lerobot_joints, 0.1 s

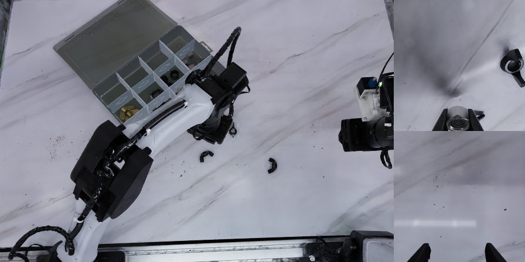R joints -4 73 55 -58 -1 -5, 252 -320 127, 25 0 -97, 2 -100 0, 59. L joints -45 128 100 -63 1 -15, 303 7 35, -1 0 -100, -48 -88 0, 23. Camera 12 40 901, 33 -1 -94, -4 -100 0
{"right_j1.pos": -3.9, "right_j2.pos": 72.7, "right_j3.pos": 55.0, "right_j4.pos": -57.6, "right_j5.pos": -0.6, "right_j6.pos": -5.1, "right_grip.pos": 63, "left_j1.pos": -44.7, "left_j2.pos": 127.7, "left_j3.pos": 99.8, "left_j4.pos": -62.6, "left_j5.pos": 0.7, "left_j6.pos": -15.5, "left_grip.pos": 24}

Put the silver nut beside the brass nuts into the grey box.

{"right_j1.pos": -3.9, "right_j2.pos": 72.7, "right_j3.pos": 55.0, "right_j4.pos": -57.6, "right_j5.pos": -0.6, "right_j6.pos": -5.1, "right_grip.pos": 63, "left_j1.pos": -39.5, "left_j2.pos": 127.4, "left_j3.pos": 115.0, "left_j4.pos": -72.2, "left_j5.pos": 2.1, "left_j6.pos": -24.5, "left_grip.pos": 7}
